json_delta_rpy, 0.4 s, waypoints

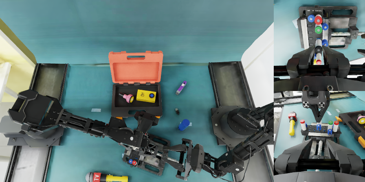R -139 -111 118, 26 91 -31, 96 -28 0, 33. L -112 -4 116, 2 -3 -100, -35 -94 3, 17. Camera -202 -7 873, 42 1 -91, 0 -100 -2

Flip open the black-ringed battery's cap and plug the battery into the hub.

{"right": {"grip": 0.44}, "left": {"position": {"x": -0.2, "y": -0.1, "z": -7.3}, "rotation": {"roll": -0.1, "pitch": 0.1, "yaw": -0.1}, "grip": 0.00}}
